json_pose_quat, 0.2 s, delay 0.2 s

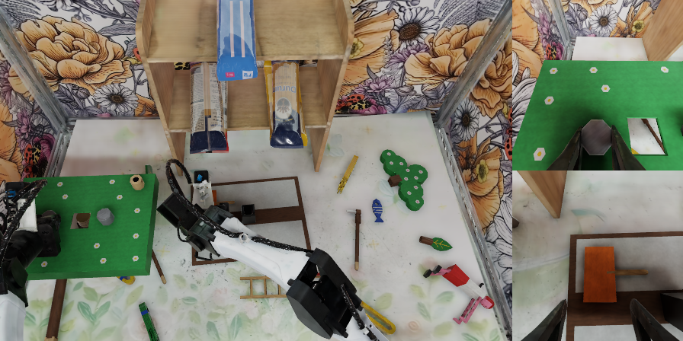R 418 123 48, 64 4 -77, 6 -100 0, 68. L 330 425 202, 79 2 -61, 3 -100 0, 28. Camera -8 14 926, 53 -2 -85, -2 -100 1
{"right": {"position": [0.418, 0.123, 0.048], "rotation": [0.012, -0.940, -0.026, -0.339], "gripper": 0.068}, "left": {"position": [0.330, 0.425, 0.202], "rotation": [0.007, -0.897, -0.011, -0.442], "gripper": 0.028}}

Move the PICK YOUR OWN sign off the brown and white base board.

{"right": {"position": [0.434, 0.124, 0.031], "rotation": [0.019, -0.942, -0.038, -0.332]}, "left": {"gripper": 0.000}}
